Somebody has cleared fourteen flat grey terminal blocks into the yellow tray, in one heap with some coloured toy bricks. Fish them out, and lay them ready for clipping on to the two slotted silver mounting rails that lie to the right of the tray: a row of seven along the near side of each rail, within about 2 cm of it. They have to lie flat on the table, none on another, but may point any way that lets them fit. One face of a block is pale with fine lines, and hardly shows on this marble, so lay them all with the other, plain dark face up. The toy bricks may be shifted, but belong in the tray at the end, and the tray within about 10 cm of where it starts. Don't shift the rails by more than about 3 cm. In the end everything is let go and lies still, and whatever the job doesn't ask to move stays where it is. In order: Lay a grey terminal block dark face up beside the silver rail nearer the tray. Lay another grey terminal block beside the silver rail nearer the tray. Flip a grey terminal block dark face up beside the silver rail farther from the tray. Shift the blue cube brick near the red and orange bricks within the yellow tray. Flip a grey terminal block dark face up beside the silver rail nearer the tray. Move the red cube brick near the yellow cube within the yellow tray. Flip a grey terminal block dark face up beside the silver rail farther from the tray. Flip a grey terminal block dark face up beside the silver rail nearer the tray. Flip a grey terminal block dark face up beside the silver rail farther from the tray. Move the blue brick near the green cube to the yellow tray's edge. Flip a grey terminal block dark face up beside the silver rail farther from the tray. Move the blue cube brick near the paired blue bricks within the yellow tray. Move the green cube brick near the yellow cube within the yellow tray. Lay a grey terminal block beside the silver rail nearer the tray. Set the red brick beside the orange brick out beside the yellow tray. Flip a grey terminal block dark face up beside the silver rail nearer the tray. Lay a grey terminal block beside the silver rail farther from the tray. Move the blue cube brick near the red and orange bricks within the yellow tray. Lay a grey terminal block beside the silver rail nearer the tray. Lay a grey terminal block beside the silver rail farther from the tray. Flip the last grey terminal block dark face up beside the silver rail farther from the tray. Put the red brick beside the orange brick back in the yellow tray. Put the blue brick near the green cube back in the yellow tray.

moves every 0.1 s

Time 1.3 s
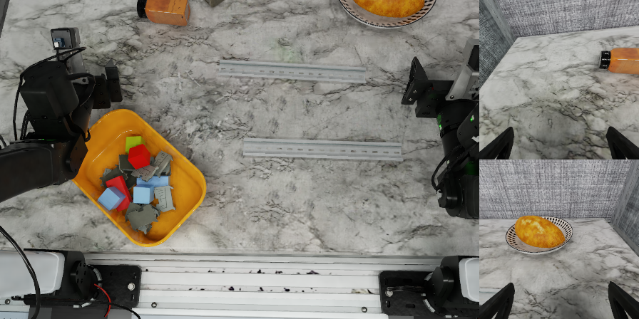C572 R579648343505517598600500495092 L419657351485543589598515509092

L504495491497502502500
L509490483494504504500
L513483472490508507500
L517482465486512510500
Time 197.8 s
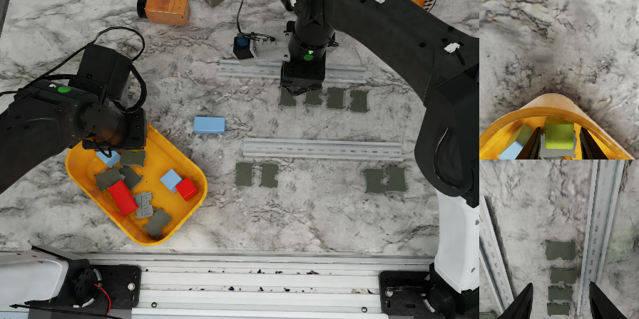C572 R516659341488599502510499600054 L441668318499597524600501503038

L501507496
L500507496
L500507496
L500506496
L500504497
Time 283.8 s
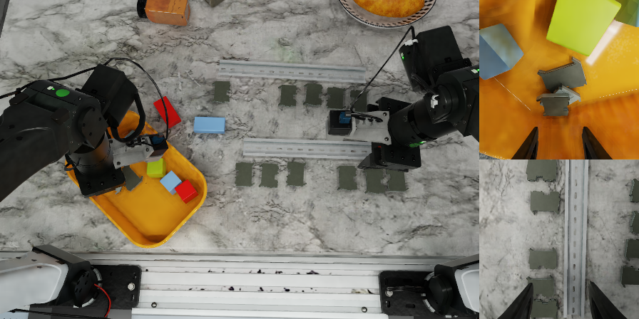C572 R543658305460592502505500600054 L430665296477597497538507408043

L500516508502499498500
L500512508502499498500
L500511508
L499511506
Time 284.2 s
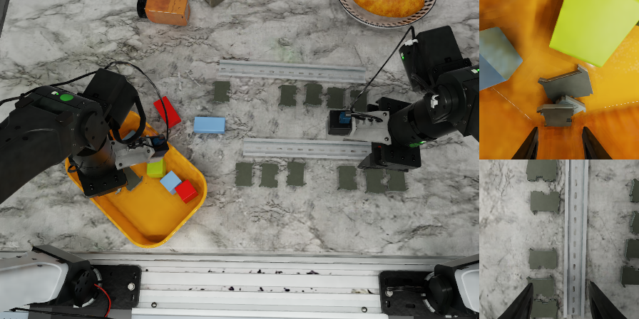C572 R543658305460592502505500600054 L430668297477597498538507408043

L499512505
L499512505
L499509505
L499506505
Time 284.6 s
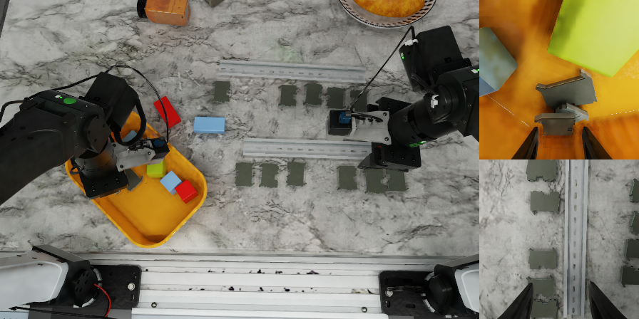C572 R543658305460592502505500600054 L429670297477597498538507408043

L500504505
L500503504
L500503503
L500503502
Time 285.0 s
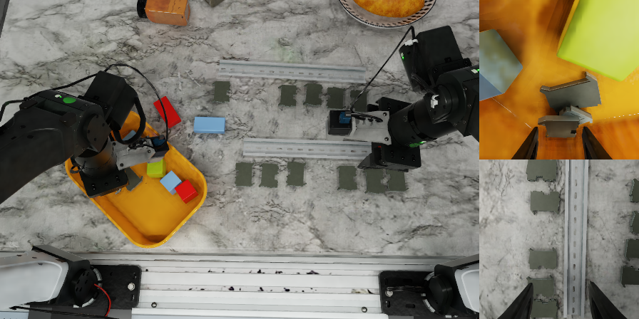C572 R543658305460592502505500600054 L429671298478598499538508408043

L500502501
hold
hold
hold
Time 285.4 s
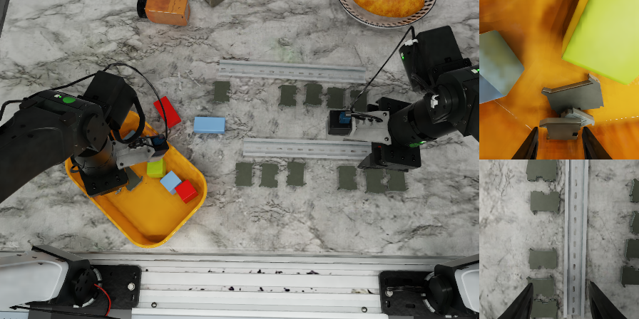C572 R543658305460592502505500600054 L429671299478598499539508408043

hold
R509499501 L500500499500500500478
R518498500 L500500499500500500478
R531497500 L505493500500501500487
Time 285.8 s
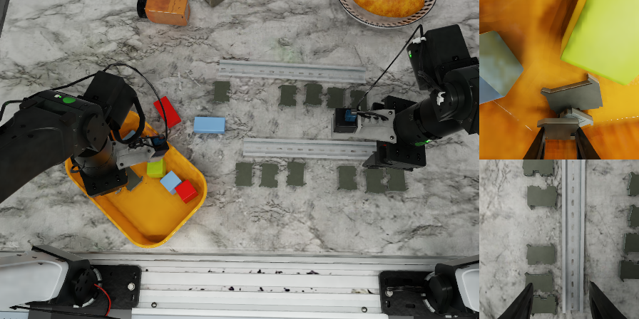C572 R546658306461592503508500600054 L429671298479598499539508408029

R539495498 L510486500500501500493
R534495495500496500500 L512483500500501500493
R534493494500495501500 L518478501501506500493
R535491495500494502500 L521477501501510501490
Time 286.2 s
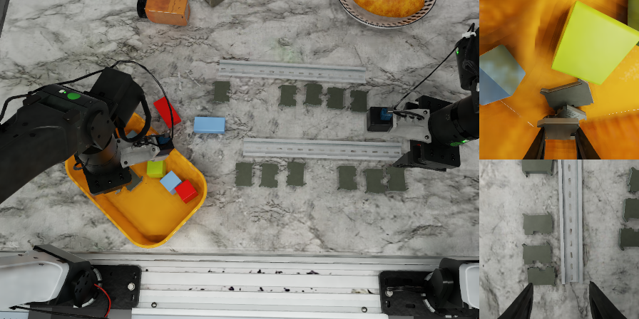C572 R559658306462592504510500600054 L433668299479598500534507406029

R540490497500495502500 L524476500500514502490
R526491498500494502500 L517480500501510501490
R509495496499493502500 L520478500501513502490
R498498495498494502500 L526476498500518503490
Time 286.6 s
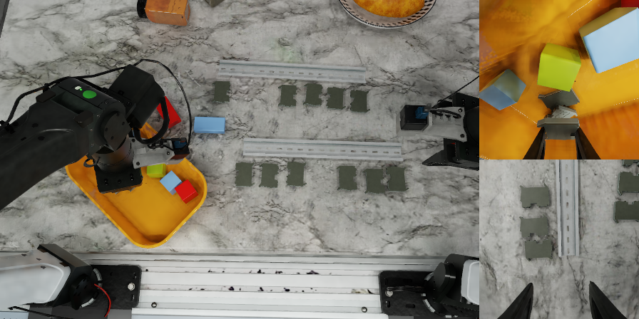C572 R569656306462593505509498600054 L440663299479598503521507403029

R497498496498496502500 L535470500501524503490
R497498498498497502500 L537469501501526504490
R497498498498498502500 L535472500500526505490
R497498499499499502500 L535475499500526506490
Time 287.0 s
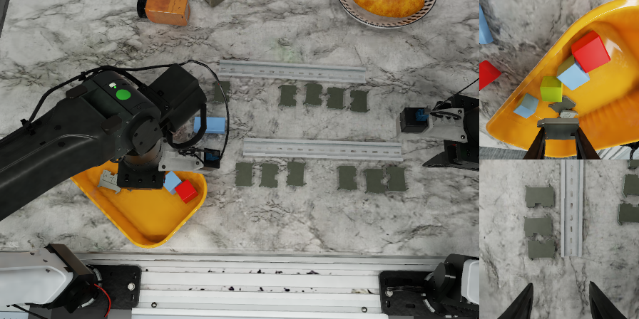C572 R568656305462592503506499600054 L454655299480597510494509401029

R498498500 L536479499500526506490
R498498500 L537481499500527506490
L539485500501527505490
L541488501501527505490
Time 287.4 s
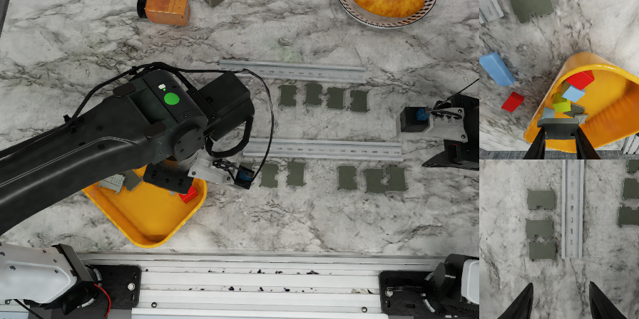C572 R568655305461592503506500600054 L467651298480597515467508406029

L542491501502527505490
L543493502502528505490
L543494502502528504490
L544494502502528504490
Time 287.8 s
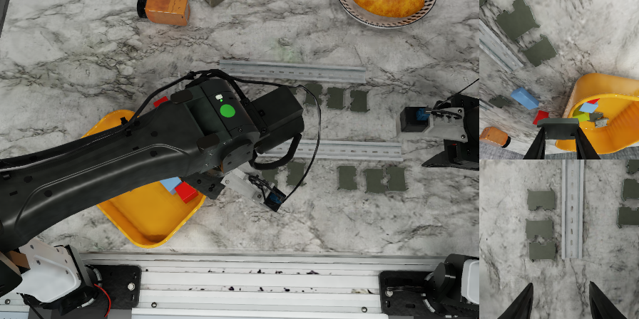C572 R568655305460592503506500600054 L481651298482596520442506419029

L545495503502529503490
L546497502502529503490
L545501502502529503490
L547505503503529503490
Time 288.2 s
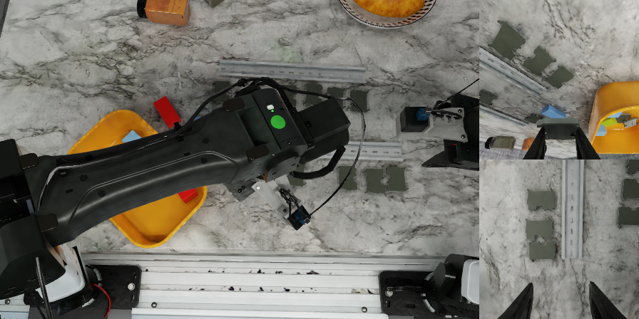C572 R568655305460592503506500600054 L495652298485596524422504438029

L547509503503530502490
L547512503503530502490
L547514503503530501490
L548515503503530501490
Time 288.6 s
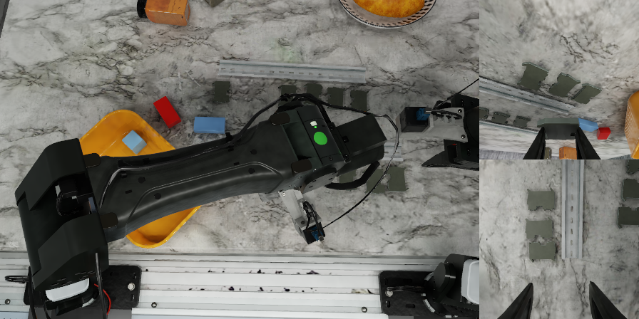C572 R568655305460592503506500600054 L508658298490596527407501462029

L548517503503530501490
L546516502503529500490
L536510502503522500490
L531508502503519499490
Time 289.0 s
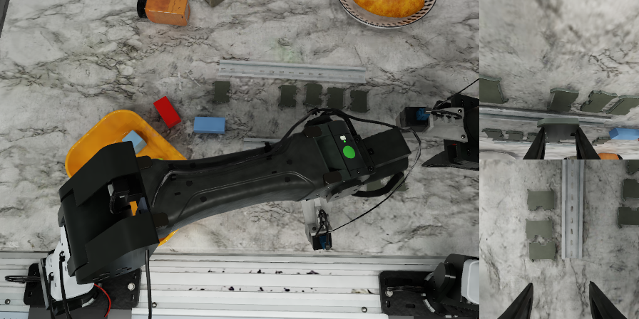C572 R568655305460592503506500600054 L518665298495595529401499486029

L528506502502517499490
L526507502502515499490
L524507501502513500490
L521506499502511499490
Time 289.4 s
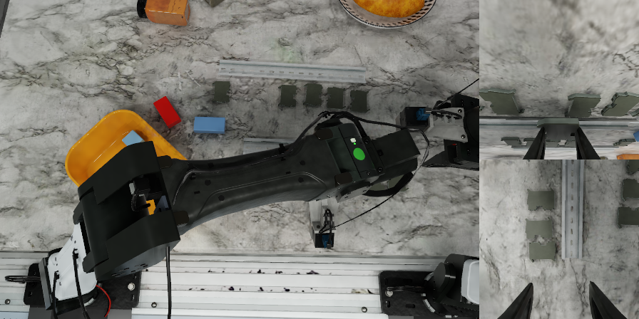C572 R568655305460592503506500600054 L524668300498595530400499499029

L517503498502509499490
L513502498501506499490
L510504498501504499490
L509506498501503499490
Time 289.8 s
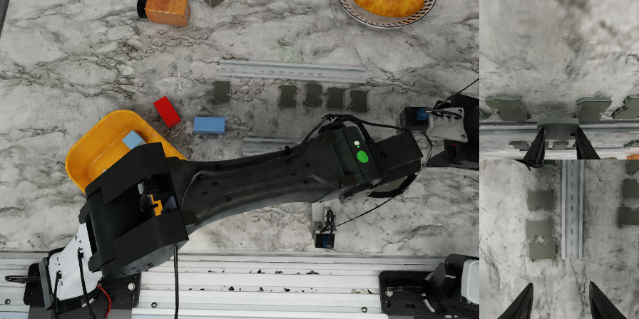C572 R568655305460592503506500600054 L526669300500595531400499504029

L508508498
L506509497
L504508497
L503507496
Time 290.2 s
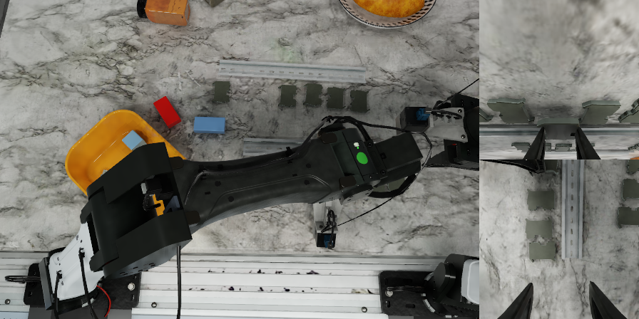C572 R568655305460592503506500600054 L527671300501595531400500504029

L503505496
L503504496
L502504496
L502504496
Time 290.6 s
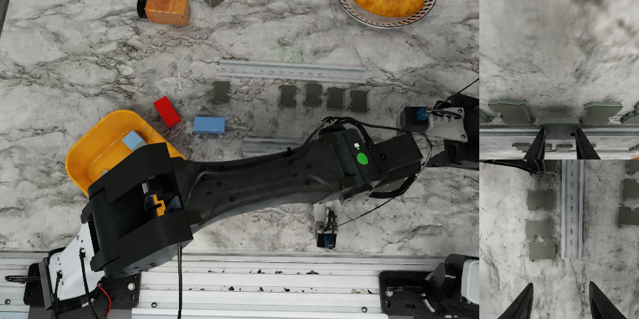C572 R568655305460592503506500600054 L527671300502595531400500505029

L502503496
L502502498
hold
hold
